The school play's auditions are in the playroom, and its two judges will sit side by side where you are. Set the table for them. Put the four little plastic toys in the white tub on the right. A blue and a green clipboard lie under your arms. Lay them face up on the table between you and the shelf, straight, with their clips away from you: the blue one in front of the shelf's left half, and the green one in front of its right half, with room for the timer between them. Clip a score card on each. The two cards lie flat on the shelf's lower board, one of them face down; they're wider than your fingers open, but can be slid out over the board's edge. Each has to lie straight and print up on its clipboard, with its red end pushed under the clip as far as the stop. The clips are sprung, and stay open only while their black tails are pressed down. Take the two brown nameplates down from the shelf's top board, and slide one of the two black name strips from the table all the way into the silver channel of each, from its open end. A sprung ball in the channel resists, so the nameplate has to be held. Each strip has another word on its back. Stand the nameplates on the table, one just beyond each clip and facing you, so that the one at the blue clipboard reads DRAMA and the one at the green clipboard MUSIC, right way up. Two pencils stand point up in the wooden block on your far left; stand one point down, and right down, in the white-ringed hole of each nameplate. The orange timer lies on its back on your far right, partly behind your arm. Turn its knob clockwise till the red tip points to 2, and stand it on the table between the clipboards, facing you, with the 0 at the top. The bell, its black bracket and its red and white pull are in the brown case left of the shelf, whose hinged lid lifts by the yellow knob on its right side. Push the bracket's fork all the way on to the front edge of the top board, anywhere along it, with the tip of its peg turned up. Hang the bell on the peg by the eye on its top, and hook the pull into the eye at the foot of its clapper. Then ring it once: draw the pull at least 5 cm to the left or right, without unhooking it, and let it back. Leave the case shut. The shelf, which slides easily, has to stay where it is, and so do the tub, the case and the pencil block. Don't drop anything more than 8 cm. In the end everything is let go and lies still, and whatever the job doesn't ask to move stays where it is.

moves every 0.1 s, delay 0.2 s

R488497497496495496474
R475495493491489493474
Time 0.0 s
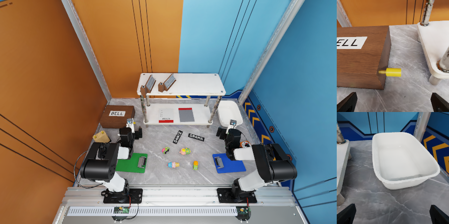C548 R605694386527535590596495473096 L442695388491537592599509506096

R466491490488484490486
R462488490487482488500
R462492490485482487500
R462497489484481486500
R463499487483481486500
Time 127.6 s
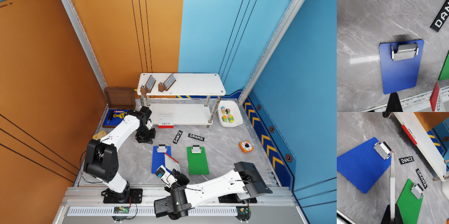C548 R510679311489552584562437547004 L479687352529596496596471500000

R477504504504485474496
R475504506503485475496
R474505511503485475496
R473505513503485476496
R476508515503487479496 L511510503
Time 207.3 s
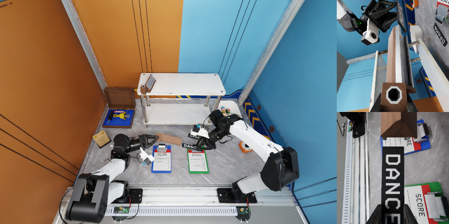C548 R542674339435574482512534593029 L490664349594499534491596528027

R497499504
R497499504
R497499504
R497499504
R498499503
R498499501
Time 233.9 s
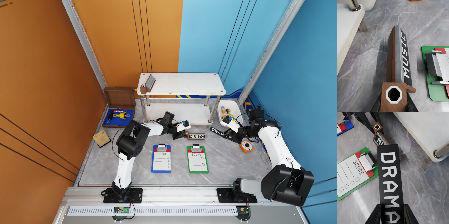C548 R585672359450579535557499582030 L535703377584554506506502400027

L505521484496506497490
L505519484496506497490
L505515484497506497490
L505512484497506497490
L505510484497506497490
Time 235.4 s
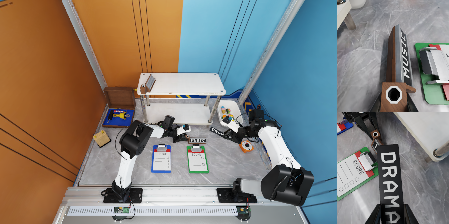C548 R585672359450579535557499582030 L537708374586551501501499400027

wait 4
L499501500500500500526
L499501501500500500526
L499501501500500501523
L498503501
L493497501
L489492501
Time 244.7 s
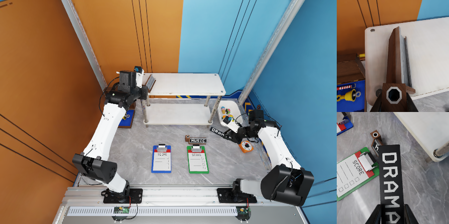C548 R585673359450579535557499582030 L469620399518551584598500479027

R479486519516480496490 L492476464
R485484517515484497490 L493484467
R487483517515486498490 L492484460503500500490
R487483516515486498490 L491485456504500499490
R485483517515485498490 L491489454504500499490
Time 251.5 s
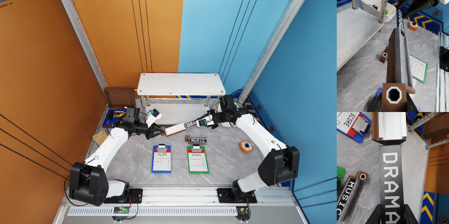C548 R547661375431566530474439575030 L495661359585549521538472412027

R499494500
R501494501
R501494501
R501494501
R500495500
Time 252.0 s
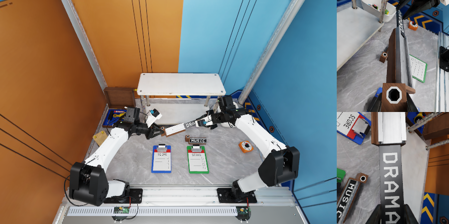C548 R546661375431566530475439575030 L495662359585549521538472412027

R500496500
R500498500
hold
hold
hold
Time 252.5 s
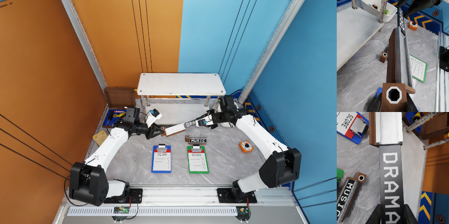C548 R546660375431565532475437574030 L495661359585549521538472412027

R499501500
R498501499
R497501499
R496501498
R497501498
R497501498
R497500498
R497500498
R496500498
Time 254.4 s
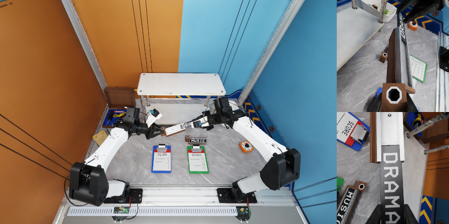C548 R540660372431565532475438574030 L495661359585549521538472412027

R496500499
R494500498
R492500497
R493499498
R493499498
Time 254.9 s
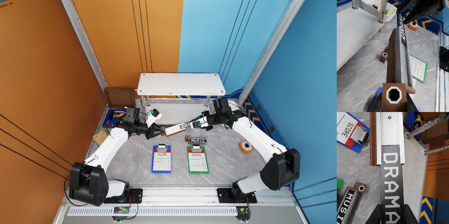C548 R539660371431565531475438574030 L495661359585549521538472412027

R494499498
R494499498
R494499498
R493499498
R494499498
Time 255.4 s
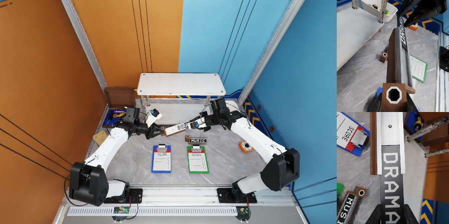C548 R536660370431565531475438574030 L495661359585549521538472412027

R494499498
R494499498
R494499498
R493499498
R493499498
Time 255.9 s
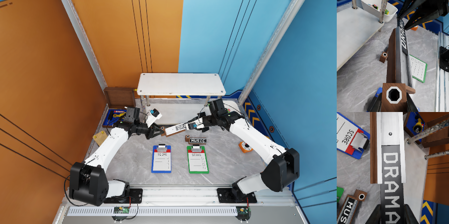C548 R533660369431565531475438574030 L495661359585549521538472412027

R494499498
R496499499
hold
hold
hold
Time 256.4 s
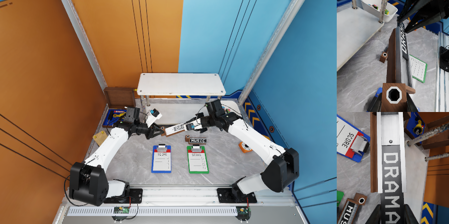C548 R531660368431565531475438574030 L495661359585549521538472412027

hold
R500499501501500500522
R500499501501500500522
R501500501500500500513
hold
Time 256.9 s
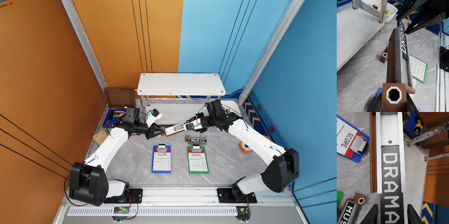C548 R531660368431565532475437574045 L495661359585549521538472412027

R509504506501502496500
R516507511502503493500
R521510515503504491500
R523510515503503491500
R521510514502503491500
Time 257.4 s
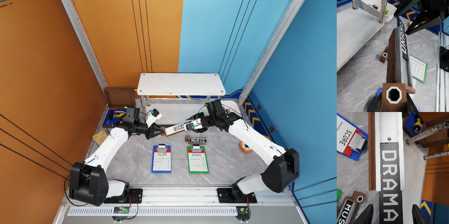C548 R533660370433566535475436573051 L495661359585549521538472412027

R514508510501502493500
R511508509500501494500
R511507509500501494500
R511507510500501494500
R511507510500501495500
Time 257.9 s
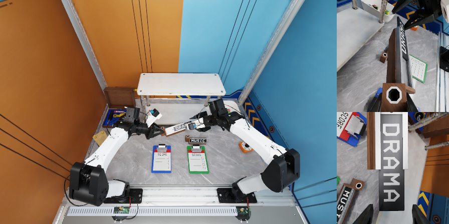C548 R538662373439569539473436572051 L495661359585549521538472412027

R510506510500501495500
R511506510500501495500
R509506509500501495500
R506505508499501496500
R504503506
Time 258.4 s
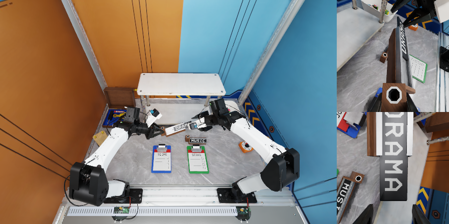C548 R541663375442571541471436571051 L495661359585549521538472412027

R503503505
R503503505
R502503505
R502503504
R502502502
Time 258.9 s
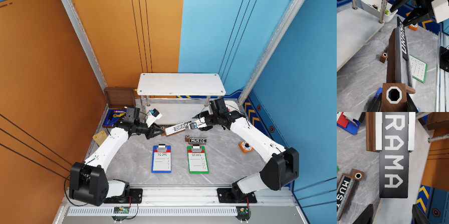C548 R542664376444572541470436571051 L495661359585549521538472412027

hold
hold
hold
hold
R499500500500500501460
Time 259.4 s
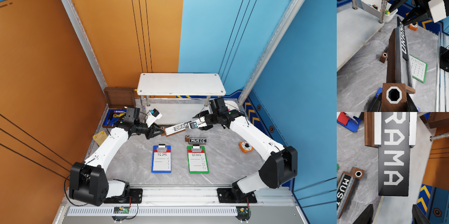C548 R542664376445573540470437572051 L495661359585549521538472412027

R499500500500500501460
R499500500500500501477
hold
hold
hold
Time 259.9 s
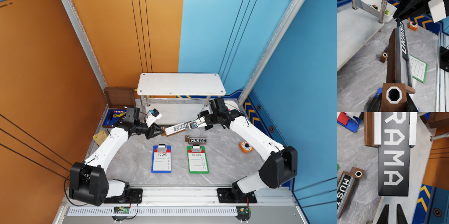C548 R542664376445573540470437572011 L495661359585549521538472412027

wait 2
R494500497
R488500495
R483500492
R481501491
R482501491
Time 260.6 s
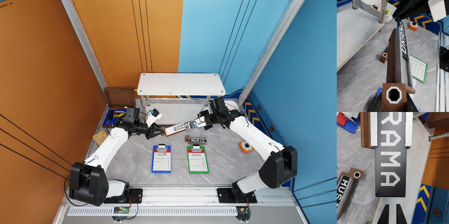C548 R540664376444572540471437572010 L495661359585549521538472412027

R484502493
R484502493
R479501490
R475500487 L502499500
R476501488 L502499500
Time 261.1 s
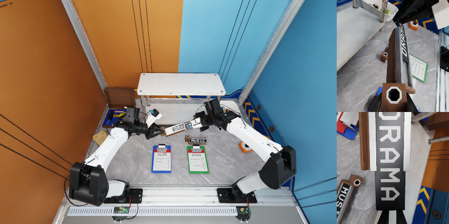C548 R535664374445573542471437572010 L495662359584550522539472412027

R479501491
R481501492
R483501493
R487499495
R488498496
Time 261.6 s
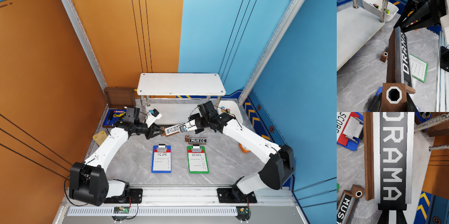C548 R528664370445573541471437572010 L495662359584550522539472412027

R488498496
R485497495
R484497494
R484496494501497501500
R484496493501496502500
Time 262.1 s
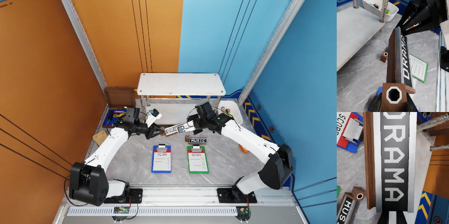C548 R527665370447574542472438573010 L495662359584550522539472412027

R484496493500496502500
R484496493500495503500
R484496493500495503500
R484496492500495503500
R485496493500495503500 L501498499
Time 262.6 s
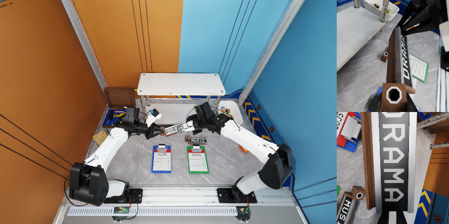C548 R527665370448574543472438573010 L495662359584550522540472413027

R486496492500495503500 L501498499
R486496492500494503500 L502498499
R486496492500494503500 L502498499
R494496495499494503540 L502499499
R502496499499494503540 L502499499
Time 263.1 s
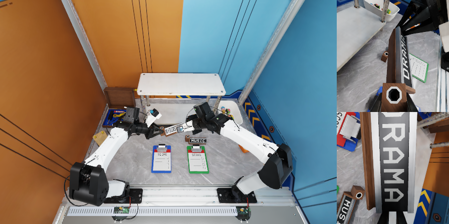C548 R527665370449574544472437573010 L495662359584550522540472413027

R512495504500494504523 L502499498
R522494510501495504500 L502500496
R534496514502497502500 L501501496
R545498516501500501500 L499502497
R539499510 L498503498
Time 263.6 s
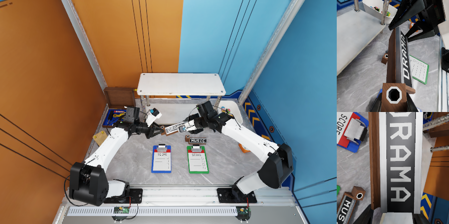C548 R530664372444573540471438573050 L496661359585548522538473412027

R533502499498503500500 L492516504502503502490
R529504490494505501500 L486528510505508503490
R530506485492508502500 L482540515507511503490
R527505488492508502500 L485535511505509503490
R529506488491511502500 L486532508507512502490
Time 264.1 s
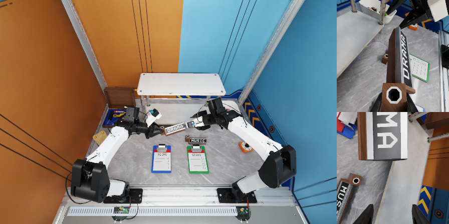C548 R539664376443571541475438574050 L494664361585548520535476409027

R529507487489512503500 L487529507509514501490
R532509485488515503500 L484535511510516501490
R527507486490512502500 L486528507507512501490
R527507485489512503500 L487528505507513501490
R528508485489513503500 L487527504508514500490
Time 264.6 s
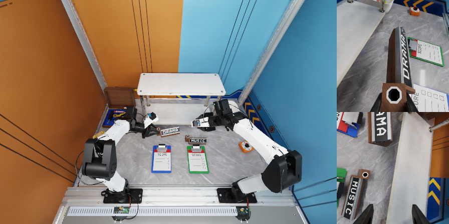C548 R547665374444572541487444582050 L488679369586550513523485404027

R533510484487515504500 L484533509508515500490
R526509485489512502500 L486529503504511500490
R530508484487514504500 L488530498503511500490
R534510481485517505500 L491530495502510499490
R542512478482521507500 L493530496500508499490
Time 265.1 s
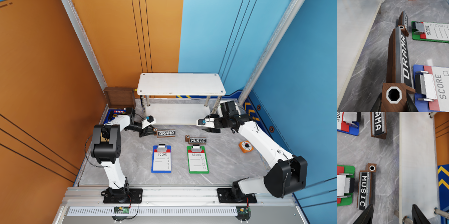C548 R554666371445573541502453588050 L482691375586551506508500400027

R543512476481522507500 L495530492497504498490
R541512475480522508500 L497525489496502498490
R540513474479521509500 L498523489495501498490
R528512477484515506500 L498520487493500498490
R524512477485514506500 L498522485491500498490
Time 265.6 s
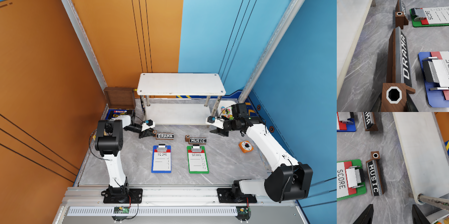C548 R570668368449575541529470591050 L481700378586552504500508400027

R522510477486513506500 L498521485491499498490
R523510477486513506500 L498521485491499498490
R519508481488510504500 L498518484490499498490
R515508481489508503500 L498514484490499498490
R513508481490508503500 L498510484490499498490
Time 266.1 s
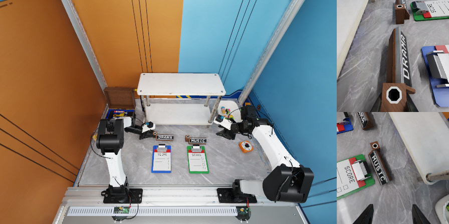C548 R578670365450577539545484588050 L481705378586552504500508400027

R515507483490508503500 L498509484490499498490
R514507483491508503500 L498509483490499498490
R512507483491507503500 L498509483490499498490
R512507484491507503500 L499508485490499498490
R512508484491507503500 L500505489493499498490
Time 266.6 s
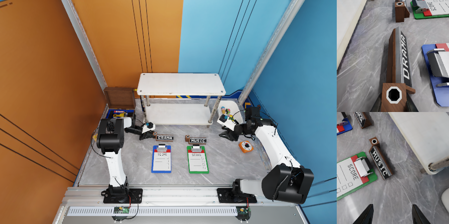C548 R582671363450578538551491585050 L481706377586551503500506400027

R510507485492506502500 L500503492495500500490
R506507486493504502500 L500501495
R504507486494503501500
R504506487494503501500
R504506487494503501500
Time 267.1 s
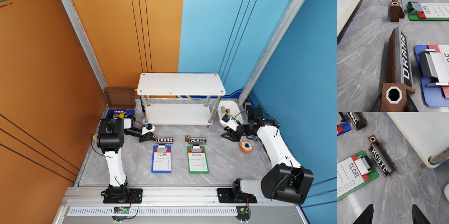C548 R584671362450578538555494584050 L481707374587550500501500400027

R504506487494503501500 L500501502
R503506489495502501500 L500500502
R501504492497501500500 L500500502
R501500496 L500500502
R501499498 L499500502
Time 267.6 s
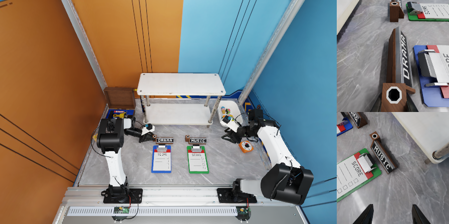C548 R584673359450579535557499582050 L481707373587550500501499400027

R501499500 L499500502
L499500502
hold
hold
hold
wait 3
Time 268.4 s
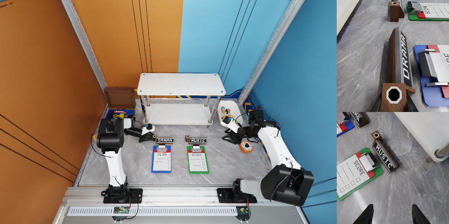C548 R584672358450579535557500582050 L481707374587550500501499400027

hold
L500501500500500500526
L500500500500500500526
L500500500500500500523
hold
L496495499
L492490499
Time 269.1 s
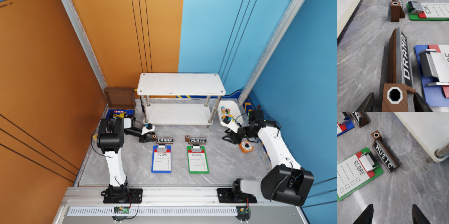C548 R585673358450579535557500582050 L480707374587550501501500400051

L484480499
L478472498
L473469496501496500500
L472468492500493500500
L473472490500487501500
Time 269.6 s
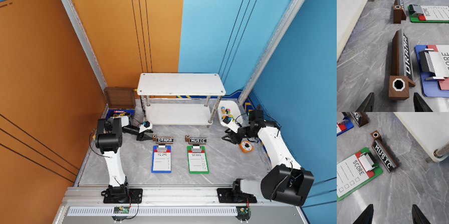C548 R585673359450579535557499582050 L475702376587550502503499400051

L474479489499481501500
L475487489498477500500
L474491495499474500500
L472492501500473501500
L471492503500473501500
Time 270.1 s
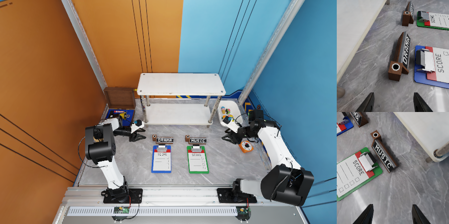C548 R585673359450579535557499582051 L464694372584550521526498403051

L470491505501472502500
L469492504501472502500
L468492504501471502500
L467492505501471502500
L467492505501471502500
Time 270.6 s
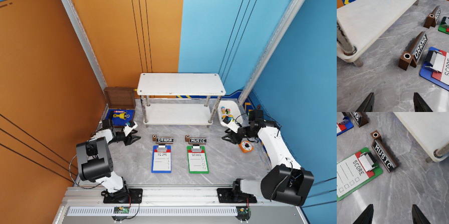C548 R585673359450579535557499582051 L454691370572551547556497417051

L466492504501470502500
L466491504501470502500
L465491503501469502500
L464491503501469502500
L463492502501469502500
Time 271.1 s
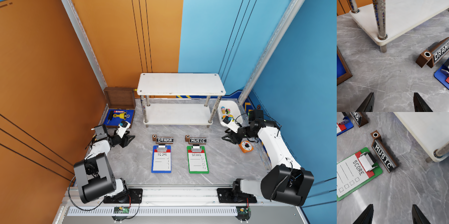C548 R585673359450579535557499582051 L445689369554552566579496438051

L462491502501469502500
L461491502502469503500
L461491501502468503500
L460491500502468503500
L459490499502467503500
